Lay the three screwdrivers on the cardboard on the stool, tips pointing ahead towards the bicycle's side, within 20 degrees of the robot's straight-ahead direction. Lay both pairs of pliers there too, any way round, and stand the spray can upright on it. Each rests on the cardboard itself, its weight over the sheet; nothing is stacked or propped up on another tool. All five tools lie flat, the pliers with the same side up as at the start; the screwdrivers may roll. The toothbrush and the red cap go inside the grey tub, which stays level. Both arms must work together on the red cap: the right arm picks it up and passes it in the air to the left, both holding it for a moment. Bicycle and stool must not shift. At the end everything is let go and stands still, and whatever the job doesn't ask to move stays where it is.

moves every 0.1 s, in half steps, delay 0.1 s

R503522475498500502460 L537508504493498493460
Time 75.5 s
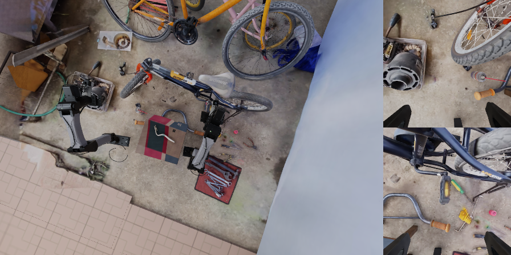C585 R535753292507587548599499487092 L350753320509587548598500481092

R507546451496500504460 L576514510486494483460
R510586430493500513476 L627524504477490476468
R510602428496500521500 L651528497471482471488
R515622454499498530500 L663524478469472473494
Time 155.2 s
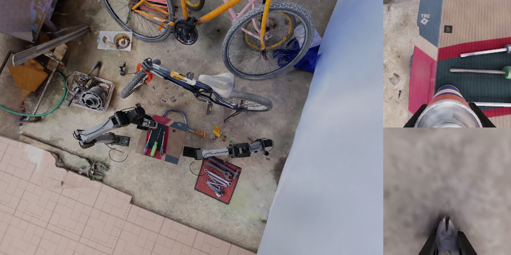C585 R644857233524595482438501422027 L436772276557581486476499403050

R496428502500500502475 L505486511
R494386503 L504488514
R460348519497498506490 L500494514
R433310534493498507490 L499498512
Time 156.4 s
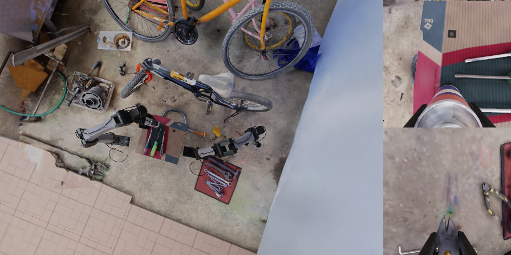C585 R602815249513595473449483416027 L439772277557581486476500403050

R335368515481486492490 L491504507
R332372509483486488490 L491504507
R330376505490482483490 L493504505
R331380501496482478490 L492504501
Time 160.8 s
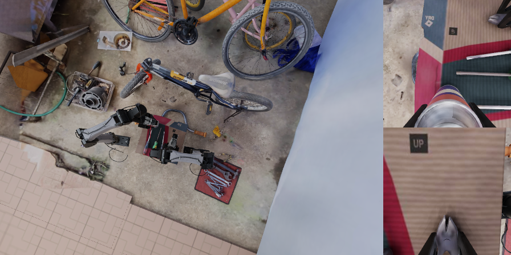C585 R470789240507596529595502470027 L438772278556581485476499403050

R510496499
R506498499
hold
hold
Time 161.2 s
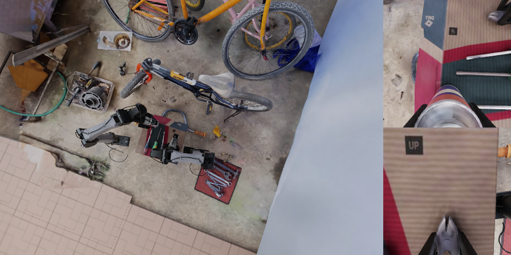C585 R471788240509595528595500470027 L438772278556581485476499403050

hold
hold
hold
R498500500500500500516 L500500500500500502524
R498500500500500500516 L500500500500500500524
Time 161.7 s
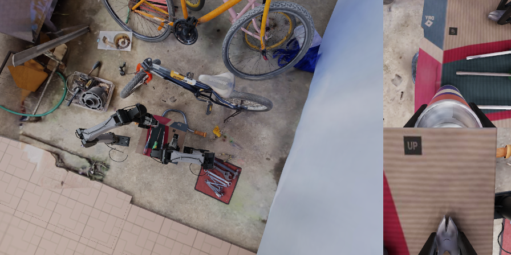C585 R471788240509595528595500470027 L437772278556582485476499403051

R498500500500500500514 L500500500500500500521
hold
hold
hold
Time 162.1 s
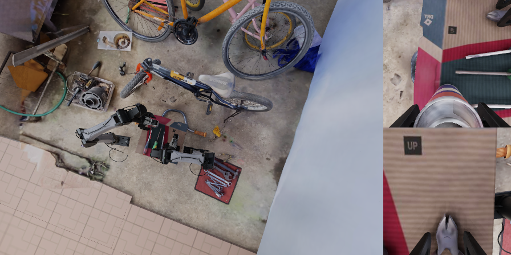C585 R471788240509595528595500470041 L437772278555582485476498403072

R498482500 L487496506
R498466500 L471494509
R496442502508500517500 L430486518504498504500
R498428502514500533500 L392480520509498505500
R529422527525504543500 L362478526523490511500
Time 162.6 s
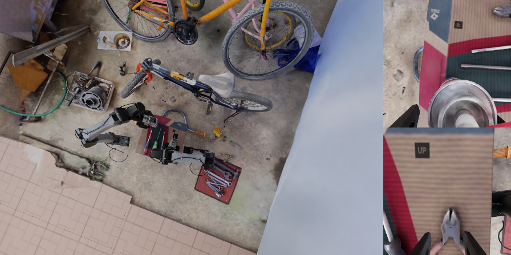C585 R470782239502596529595507470041 L431771283555583488480500402072

R556414554532510553500 L350482529536482518500
R602438579534522530500 L364494529543478523500
R631470594528528503500 L377504536543474527500
R646516578515534472500 L401512535537476526500
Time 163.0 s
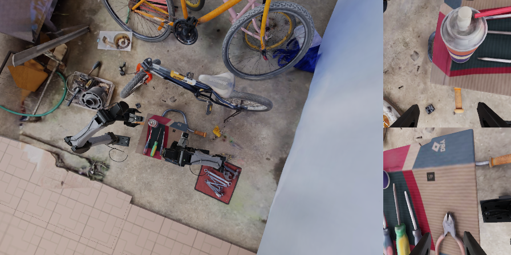C585 R485770248483589543585535460041 L411765287552585508489516402072

R645544556501532456500 L419514531531478523500
R632562527480530452500 L444512522520484518500
R624570512467534455500 L464510516514490513500
R612580497454532465500 L475510513509494509500
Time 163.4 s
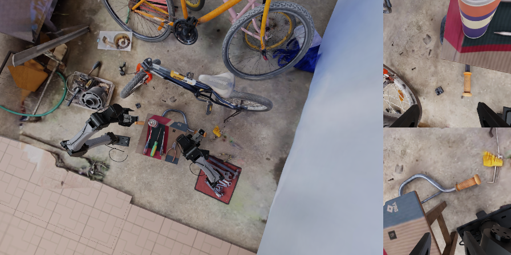C585 R510778255518591537573513433041 L404766290546587520496525403072

R606586490443534472500 L481510508509496509500
R605592484438530485500 L483508506507496507500
R607594484437528495500 L483508506507496507500
R614598479449524508500 L486506504507498505500
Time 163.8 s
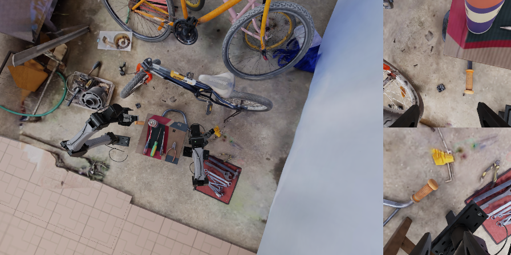C585 R529792248533594494550476417041 L402767291543587522497527404072

R622600476459520515500 L492502501
R632604471478516519500
R639606466494512517500
R643610462511512509500
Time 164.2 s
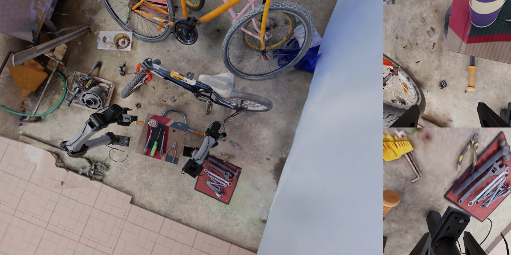C585 R547808239514593466534463414041 L401767291542587525497529404072

R644614457523512503500
R646614453536510494500
R647614449547508485500
R643604452551502472500
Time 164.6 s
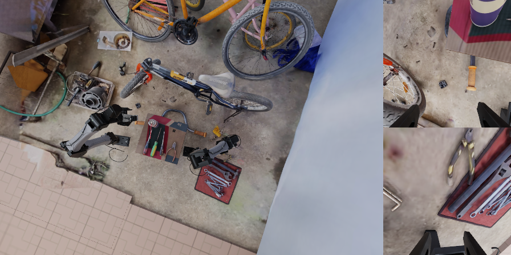C585 R565825226502597474520474405041 L401767291542587525497529404072

R642594454552496464500
R633574463547486456500
R623556466541482451500
R602536476531480454500
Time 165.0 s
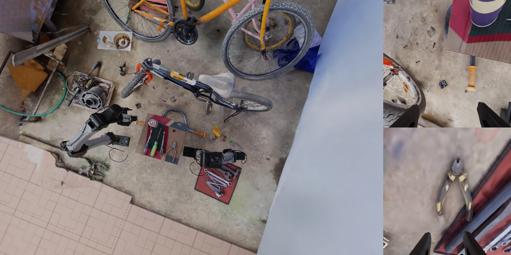C585 R579838215512599495513494401041 L401767291542587525497529404072

R587524482524480459500
R564514495514484468500
R547506503509488475500
R533502508506492481500
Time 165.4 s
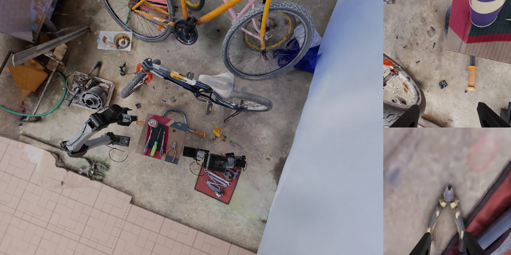C585 R587841212523597504518500402041 L401767291542587525497529404072

R525504507504494485500
R519504506505496487500
R517506504505496489500
R514506502503498492500
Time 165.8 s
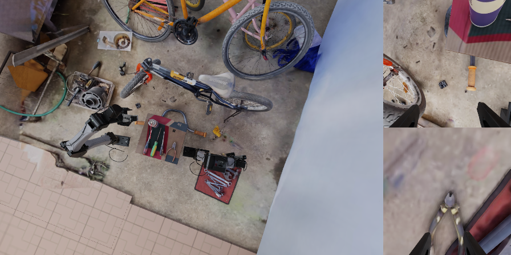C585 R588841213526596506520501402041 L401767291542587525497529404072

R514502500501500492500
R510500499
R506500499
R504498498
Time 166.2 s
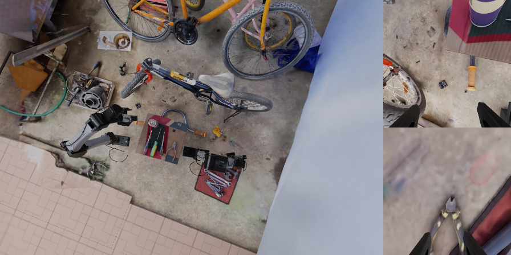C585 R590842213529595507521501402041 L401767291542587525497529404072

hold
hold
hold
R500516498500500500519
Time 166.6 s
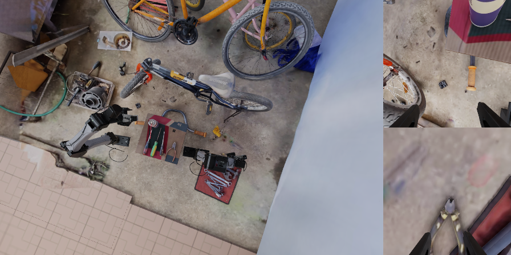C585 R590842213530595507521501402041 L401767291542587525497529404072

R502530496502500500519
R501544494502500500510
R502548496
R508544497
